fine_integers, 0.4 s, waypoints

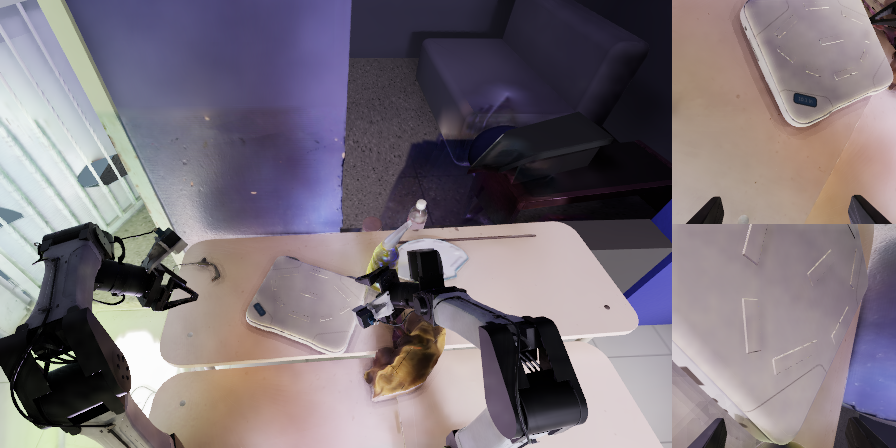R 365 -112 61, 45 66 -60, 56 32 77, 70. L 330 284 150, 22 -68 -70, -71 -61 36, 71. Camera -92 -4 800, 68 -5 -73, -5 -100 2
36458,-11238,6079,11527,24319,13322,7045,32977,28450,15019,22915,-8621,6365,7118

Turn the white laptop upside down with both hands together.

37671,-6791,7788,10446,23504,15011,6986,32977,28450,15019,22915,-8621,6365,7002
